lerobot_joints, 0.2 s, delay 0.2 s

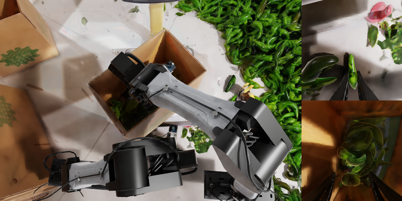R joints 52 112 81 -43 10 96, 284 67 242, 30 10 -95, -68 -68 -28, 79. L joints -78 134 44 9 -15 -69, 107 -41 19, 29 -11 -95, -15 -99 7, 20. Camera 52 -1 905, 28 6 -96, 7 -100 -4
{"right_j1.pos": 51.7, "right_j2.pos": 112.1, "right_j3.pos": 80.7, "right_j4.pos": -43.0, "right_j5.pos": 9.8, "right_j6.pos": 96.4, "right_grip.pos": 83, "left_j1.pos": -78.4, "left_j2.pos": 133.6, "left_j3.pos": 44.4, "left_j4.pos": 9.1, "left_j5.pos": -14.7, "left_j6.pos": -69.0, "left_grip.pos": 21}

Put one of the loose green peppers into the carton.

{"right_j1.pos": 47.8, "right_j2.pos": 108.3, "right_j3.pos": 99.8, "right_j4.pos": -68.0, "right_j5.pos": 10.2, "right_j6.pos": 91.8, "right_grip.pos": 83, "left_j1.pos": -78.6, "left_j2.pos": 105.2, "left_j3.pos": 40.2, "left_j4.pos": -12.9, "left_j5.pos": -14.1, "left_j6.pos": -65.0, "left_grip.pos": 17}
